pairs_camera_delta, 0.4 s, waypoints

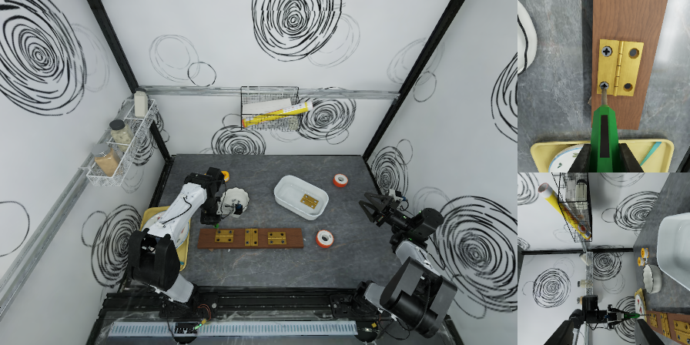R 388 98 774, -71 -55 44, -3 65 76, 49. L -172 185 827, -2 63 78, 8 77 -63, 21. Camera 900, 2 -64 -77

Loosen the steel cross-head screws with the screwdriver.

R: position x=+0 y=+0 z=+1 rotation rx=+0.0 ry=+0.0 rz=-0.5 grip=+1 | L: position x=+1 y=-3 z=+1 rotation rx=+0.1 ry=-0.1 rz=-0.1 grip=-21
